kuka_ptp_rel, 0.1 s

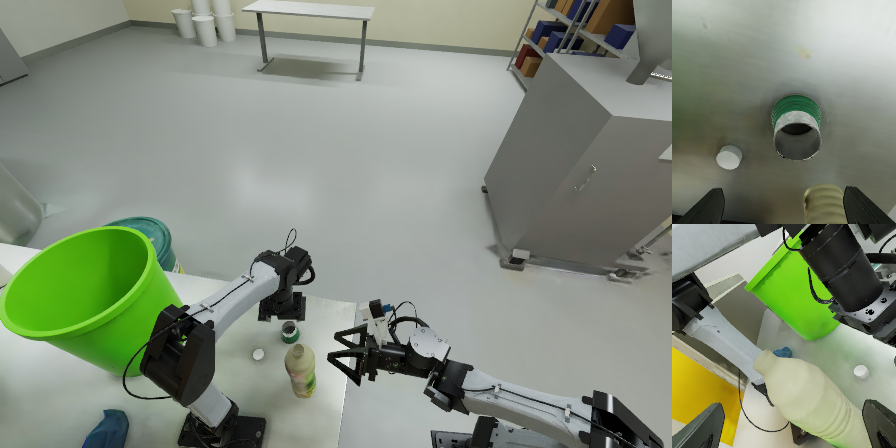R joints 59 67 29 36 -24 40, 137 48 250, 13 99 -5, 74 -12 -66, 91. L joints -25 92 72 -70 -2 -31, 254 198 114, 0 4 -100, 11 -99 -4, 74. Camera -105 51 884, 69 3 -72, 7 -100 3

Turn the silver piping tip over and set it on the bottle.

R: PTP_REL {A1 0.60, A2 -1.67, A3 4.67, A4 -7.28, A5 2.07, A6 6.36}
R: GRIP(91.9)
L: PTP_REL {A1 -0.02, A2 0.18, A3 -0.93, A4 0.40, A5 0.01, A6 0.04}
L: GRIP(75.3)
